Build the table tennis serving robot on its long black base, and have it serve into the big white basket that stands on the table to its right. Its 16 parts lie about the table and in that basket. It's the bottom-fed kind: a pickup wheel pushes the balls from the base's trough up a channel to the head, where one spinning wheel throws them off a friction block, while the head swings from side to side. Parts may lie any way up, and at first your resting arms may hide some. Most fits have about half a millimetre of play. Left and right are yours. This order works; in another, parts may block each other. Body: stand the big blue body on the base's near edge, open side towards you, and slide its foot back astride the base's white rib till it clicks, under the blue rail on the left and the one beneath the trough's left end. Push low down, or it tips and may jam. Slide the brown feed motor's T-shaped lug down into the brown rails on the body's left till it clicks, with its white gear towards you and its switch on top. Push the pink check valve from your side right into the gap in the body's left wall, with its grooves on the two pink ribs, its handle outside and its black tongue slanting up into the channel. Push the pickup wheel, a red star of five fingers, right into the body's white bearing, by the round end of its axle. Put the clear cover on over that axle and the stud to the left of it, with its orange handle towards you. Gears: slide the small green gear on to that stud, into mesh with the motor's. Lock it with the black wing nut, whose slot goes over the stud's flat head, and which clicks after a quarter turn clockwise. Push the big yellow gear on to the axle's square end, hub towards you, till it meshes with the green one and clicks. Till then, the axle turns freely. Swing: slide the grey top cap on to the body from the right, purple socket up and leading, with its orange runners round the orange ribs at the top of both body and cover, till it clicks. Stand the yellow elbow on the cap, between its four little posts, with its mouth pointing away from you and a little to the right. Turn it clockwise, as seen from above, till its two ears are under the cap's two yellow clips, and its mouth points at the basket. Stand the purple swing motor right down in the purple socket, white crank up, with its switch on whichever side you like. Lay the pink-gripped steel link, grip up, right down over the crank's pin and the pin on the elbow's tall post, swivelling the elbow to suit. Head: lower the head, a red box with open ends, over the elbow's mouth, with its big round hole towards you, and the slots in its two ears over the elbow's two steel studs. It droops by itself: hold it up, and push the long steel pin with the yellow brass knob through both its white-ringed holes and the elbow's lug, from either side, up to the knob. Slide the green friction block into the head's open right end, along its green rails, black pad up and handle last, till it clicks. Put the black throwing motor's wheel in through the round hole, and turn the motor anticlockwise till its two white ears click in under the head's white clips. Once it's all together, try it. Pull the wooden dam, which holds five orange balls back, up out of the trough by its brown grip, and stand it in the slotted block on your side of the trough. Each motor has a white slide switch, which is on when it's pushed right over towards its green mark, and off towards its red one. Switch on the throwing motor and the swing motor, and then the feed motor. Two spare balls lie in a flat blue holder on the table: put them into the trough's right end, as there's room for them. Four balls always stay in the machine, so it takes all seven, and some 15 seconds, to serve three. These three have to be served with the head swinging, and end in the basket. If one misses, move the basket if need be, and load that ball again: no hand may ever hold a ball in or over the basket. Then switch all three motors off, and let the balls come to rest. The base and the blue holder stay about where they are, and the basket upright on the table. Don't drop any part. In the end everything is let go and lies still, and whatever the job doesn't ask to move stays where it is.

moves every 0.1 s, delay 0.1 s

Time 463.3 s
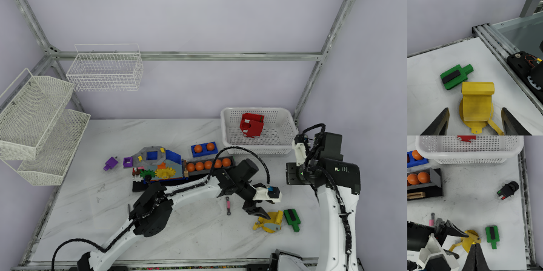C550 R571659345496584554600502504000 L564701325578552466459501409059

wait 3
L499502499
L499502499
hold
L499502500
L505506496
L510508494
L513510492499500500500
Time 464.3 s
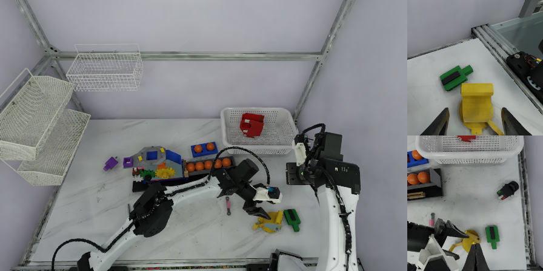C550 R571659345496584554600502504000 L564701324578552465458501409059

L514509494
L512505498
L511500502
L510499504500497499500
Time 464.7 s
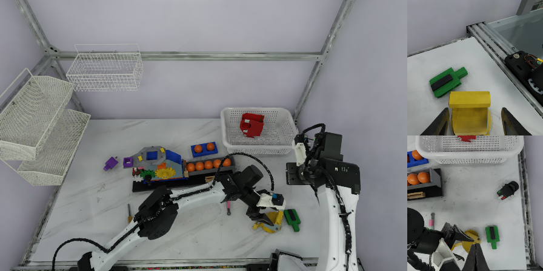C550 R571659345496584554600502504000 L568705320577552462456500410059

L510500503500497499500
L510503502500497500500
L509503502500497500500
L507501503501497500500
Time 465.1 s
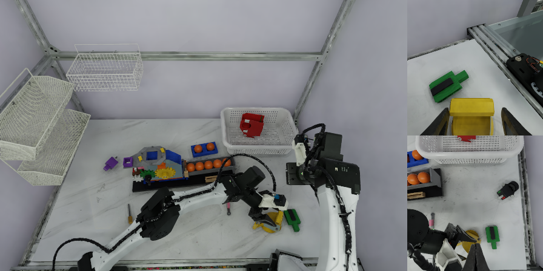C550 R571659345496584554600502504000 L570706319577551462456500410059

L505499505501496500500
L504498507501496500500
L504498507501496501500
L503498507501496501500
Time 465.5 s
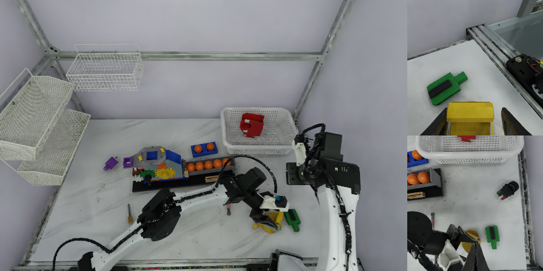C550 R571659345496584554600502504000 L571706319577551462456501410059

L503499507501496501500
L502501506500496502500
L502501506500496502500
L502501506501496502500
L502501506501496501500
L502501506501496501500
L502501506501497501500
L501501506500497502500
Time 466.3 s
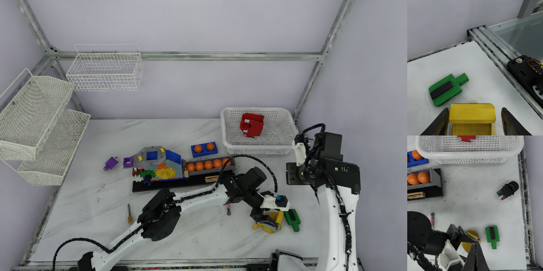C550 R571659345496584554600502504000 L571705319578550462456501410059

L501501506500497502500
L501501506500496502500
L501502505500496502500
L500503505500497502500
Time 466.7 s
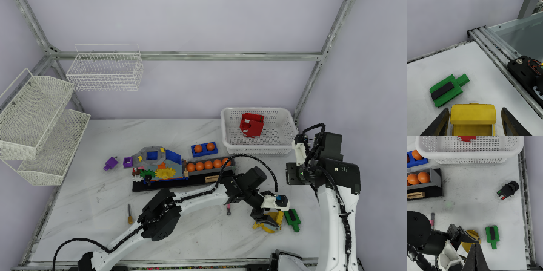C550 R571659345496584554600502504000 L571705319578550462456502410059

L500503505500497502500
L500503505500497502500
L500503505500497502500
L500503505500497502500
L500503505500497502500
L500503505500497502500
L500502505500497502500
L500502504
L500502503
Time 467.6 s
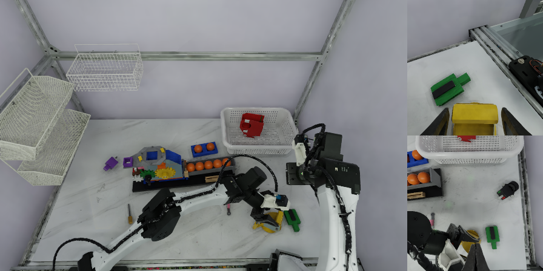C550 R571659345496584554600502504000 L571705320578551464457501410059

L500501502
L500501502
L500501502
L500501502
L500501502
L500501502
L500501502500499501460
L500501502500499501460
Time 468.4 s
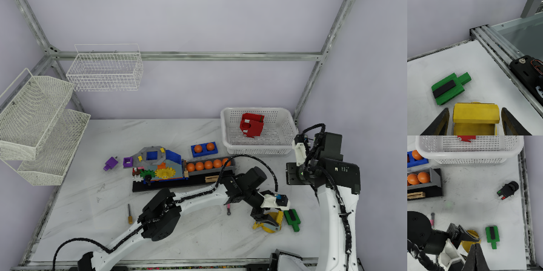C550 R571659345496584554600502504000 L571706320578551464458501409048

L499500501500499501460
L499500501500499501460
L499500501500500500460
hold
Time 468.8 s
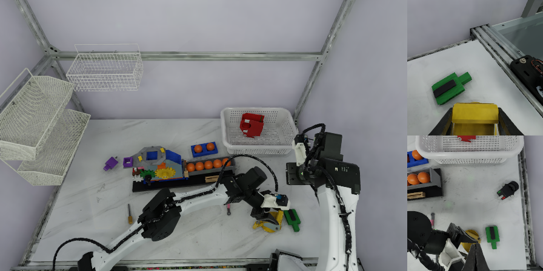C550 R571659345496584554600502504000 L572706320578551464458501409048

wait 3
L496491504501499501490
L492481507503499501490
L482480516510499503490
L472479525517498504490
L474480525516498503490
L470476532518496503490
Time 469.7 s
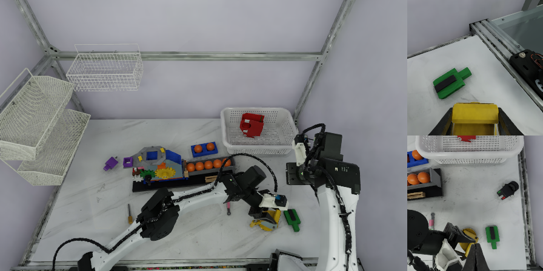C550 R571659345496584554600502504000 L567706323576558469458506410048

L469473534519496502490
L470471529519497502490
L471464531515494501490
L473458534512491499490
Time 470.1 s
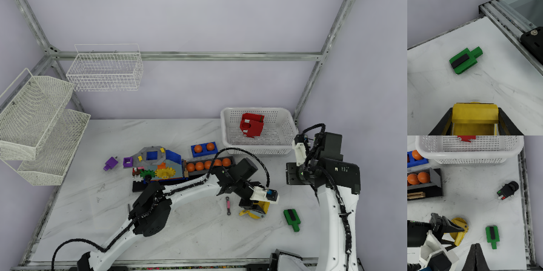C550 R571659345496584554600502504000 L560705332573565479461515409048

L474452534510489498490
L470442540509486496490
L468435544507482494490
L462433547506479494490
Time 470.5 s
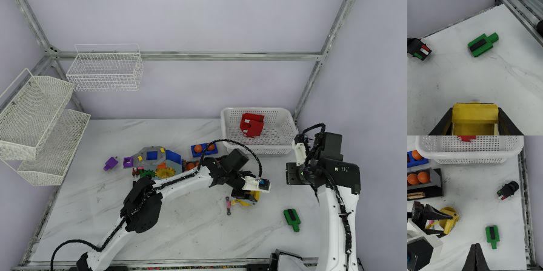C550 R571659345496584554600502504000 L552700343573568491470520407048

L472444534505484494490
L470445533504483494490
L471451528504484494490
L467452528503484494490
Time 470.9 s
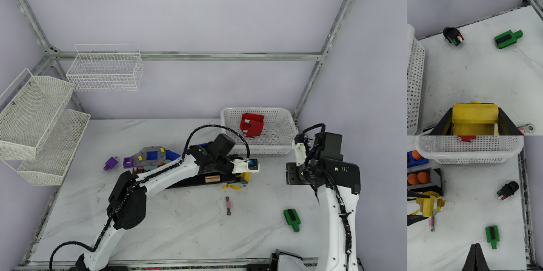C550 R571659345496584554600502504000 L541689356573568508490522403048

L467447529505483493490
L476450523505487493490
L475450522506487493490
L473451520505487492490
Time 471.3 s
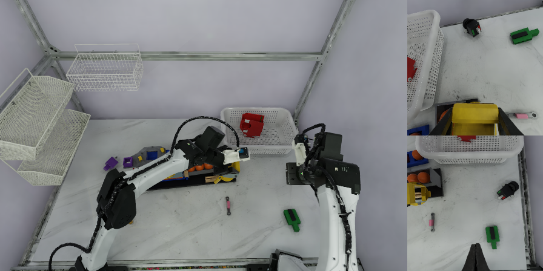C550 R571659345496584554600502504000 L533683364572567518504523403048

L468450522505485493490
L474453519506488492490
L472450519507487492490
L469452517506487492490
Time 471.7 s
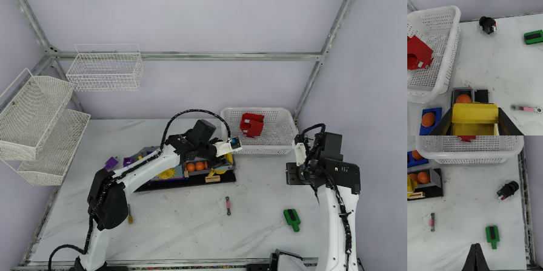C550 R571659345496584554600502504000 L525677370570566527516523404048

L465450520506485492490
L473453517507488492490
L470452516507487492490
L468453514507486492490
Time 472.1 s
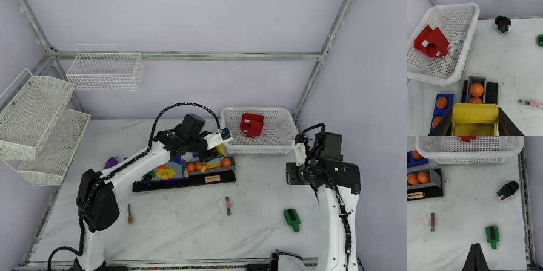C550 R571659345496584554600502504000 L516672376567565536528523407048

L462452516507484491490
L470454514508487492490
L468451514508487491490
L467451513509486491490
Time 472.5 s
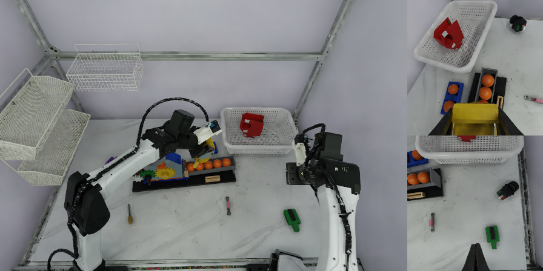C550 R571659345496584554600502504000 L507667379563564544539522411048

L461451513508484491490
L469454512509487491490
L467452511509486491490
L465454509509486491490
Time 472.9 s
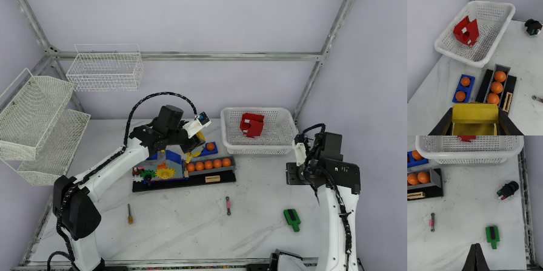C550 R571659345496584554600502504000 L498662383559562552551522417048

L458453509509484491490
L466456508509487491490
L465454507510486491490
L464455505510485491490
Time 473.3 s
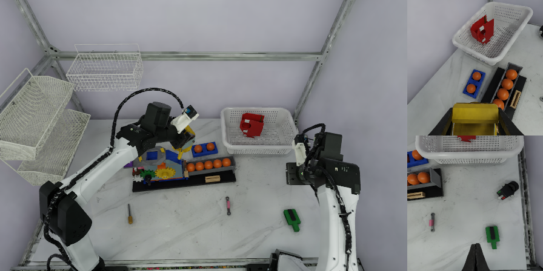C550 R571659345496584554600502504000 L487656386553559561563521425048

L457456504510483491490
L451454503510482490490
L449454501510481490490
L450456500510482490490
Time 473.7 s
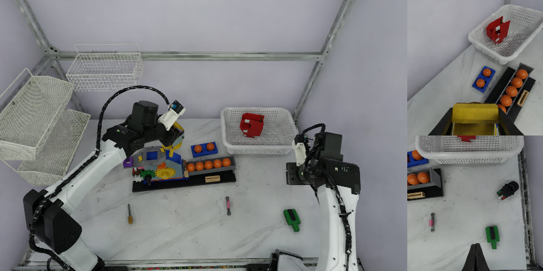C550 R571659345496584554600502504000 L474652386545557569574519436048

L452467494508483490490
L455477490506484491490
L459484487505486491490
L469482490506489492490
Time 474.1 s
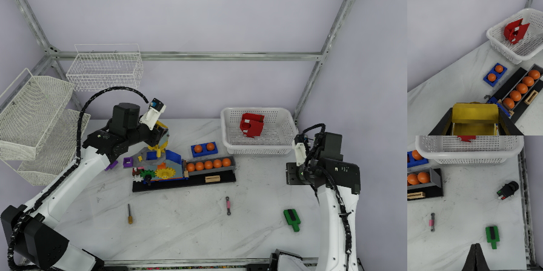C550 R571659345496584554600502504000 L460651384536556574584514448048

L479485493506491491490
L487487495506493491490
L491490496506494490490
L492488497507494491490
